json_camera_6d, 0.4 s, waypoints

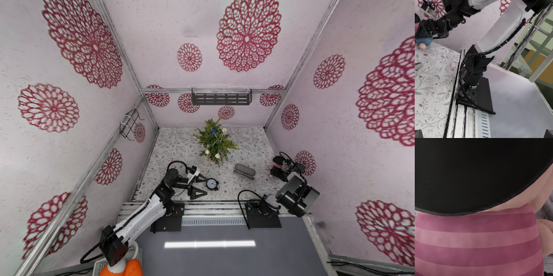R 535 269 886, 11 14 98, 89 43 -16, 85. L -11 264 635, 99 13 -1, -6 39 -92, 89. Camera 892, 1 -64 -77
{"right": {"position": [0.535, 0.269, 0.886], "rotation": [0.447, -0.891, 0.080, 0.888, 0.431, -0.160], "gripper": 0.085}, "left": {"position": [-0.011, 0.264, 0.635], "rotation": [0.113, -0.911, -0.397, -0.060, 0.392, -0.918], "gripper": 0.089}}

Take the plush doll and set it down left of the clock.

{"right": {"position": [0.535, 0.269, 0.886], "rotation": [0.445, -0.891, 0.084, 0.889, 0.428, -0.163], "gripper": 0.060}, "left": {"position": [-0.012, 0.264, 0.635], "rotation": [0.111, -0.905, -0.411, -0.052, 0.407, -0.912], "gripper": 0.089}}
